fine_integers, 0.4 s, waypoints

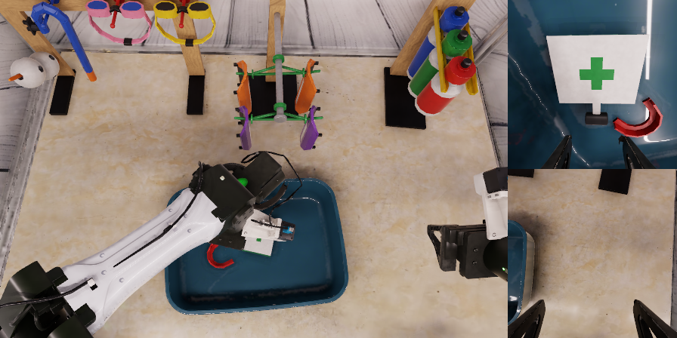R 252 -329 218, 52 6 -85, 10 -100 -1, 87. L 277 40 67, 1 0 -100, -98 20 -1, 50. Camera 154 -4 754, 34 1 -94, 2 -100 0
25185,-32918,21791,-29884,-1396,-8368,8716,27688,3982,6735,-19746,24268,-77,5014

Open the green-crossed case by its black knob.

25170,-32921,21785,-29878,-1408,-8366,8780,27451,3446,4333,-19838,24515,-46,4964
